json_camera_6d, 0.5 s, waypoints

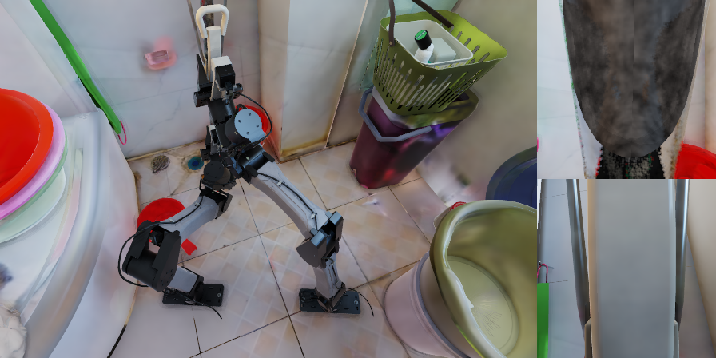R -134 -260 551, -29 -95 -10, 90 -31 31, 31. L -179 -156 799, -29 -92 25, 94 -23 26, 19. Camera 957, 0 -55 -84
{"right": {"position": [-0.134, -0.260, 0.551], "rotation": [0.329, 0.000, -0.944, 0.898, -0.308, 0.313], "gripper": 0.031}, "left": {"position": [-0.179, -0.156, 0.799], "rotation": [0.187, -0.310, -0.932, 0.938, -0.227, 0.264], "gripper": 0.019}}

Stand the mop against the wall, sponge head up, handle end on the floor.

{"right": {"position": [-0.134, -0.253, 0.546], "rotation": [0.333, 0.014, -0.943, 0.889, -0.339, 0.309], "gripper": 0.069}, "left": {"position": [-0.181, -0.156, 0.799], "rotation": [0.182, -0.308, -0.934, 0.934, -0.243, 0.262], "gripper": 0.000}}
